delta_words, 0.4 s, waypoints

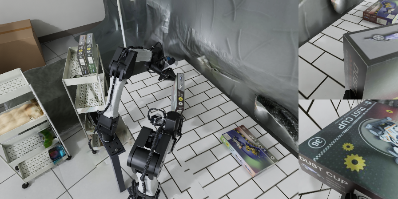R 142 819 664, 34 36 87, 5 -93 37, 0. L 152 789 908, 85 34 -40, -44 4 -90, 0. Camera 930, 0 72 69, 100 0 0

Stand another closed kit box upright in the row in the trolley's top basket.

R left 9 up 19 away 24 tipaway 6 cw 5 tipright 11 L left 26 down 32 near 10 tipnear 7 cw 4 tipright 4
